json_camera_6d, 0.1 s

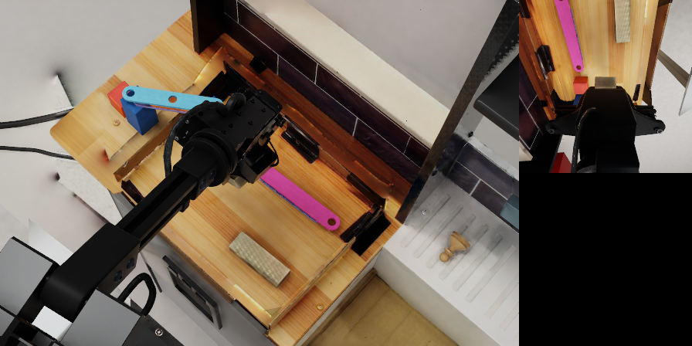R -31 -11 805, -15 27 95, -72 63 -29, 24. Camera 857, 0 -39 -92
{"arm": {"position": [-0.031, -0.011, 0.805], "rotation": [0.681, 0.727, -0.094, -0.716, 0.633, -0.294], "gripper": 0.024}}

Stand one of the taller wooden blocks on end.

{"arm": {"position": [-0.073, -0.070, 0.801], "rotation": [0.732, 0.607, -0.310, -0.681, 0.667, -0.303], "gripper": 0.013}}
